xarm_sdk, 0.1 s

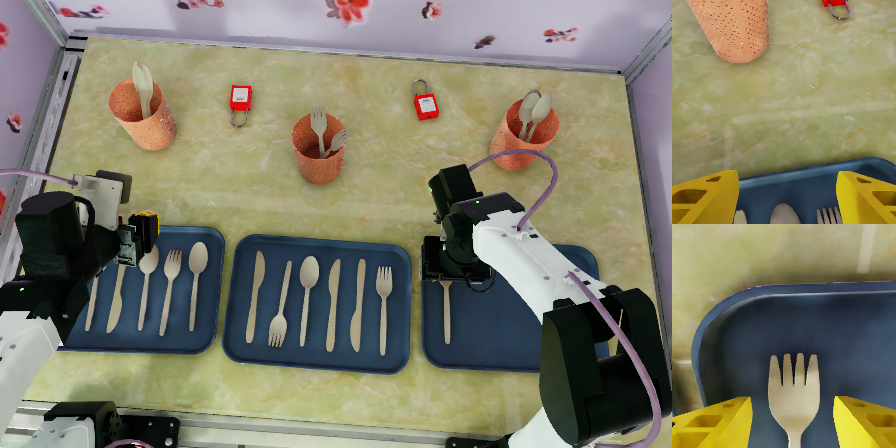R 297 -206 22, -2 -2 -100, 2 -100 2, 43. L 326 305 122, 74 -10 -67, -13 -99 1, 50. Camera 57 -23 879, 34 1 -94, 7 -100 1
right.set_servo_cartesian([296.7, -206.3, 21.7, 178.8, 1.2, 1.1])
right.set_gripper_position(388)
left.set_servo_cartesian([326.2, 304.7, 121.5, 179.3, -47.9, -6.7])
left.set_gripper_position(453)

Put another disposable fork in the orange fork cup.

right.set_servo_cartesian([295.5, -208.1, 9.4, 179.0, 0.8, 0.9])
right.set_gripper_position(385)
left.set_gripper_position(457)
